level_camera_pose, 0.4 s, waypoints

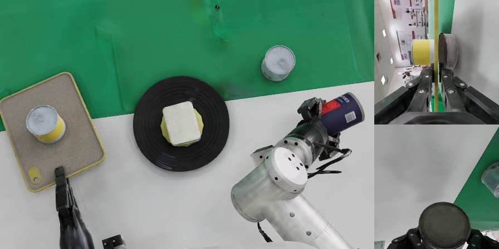R 319 1073 221, 52 73 45, -42 -24 87, 73. L -293 1131 102, -30 19 93, 6 98 -18, 7. Camera 1196, 0 98 19, 100 0 0
R580768305552573545458476587073 L427783275470519593506598482007

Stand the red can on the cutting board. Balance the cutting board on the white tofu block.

R580762307552572546458474587057 L427775276469510595503599490000
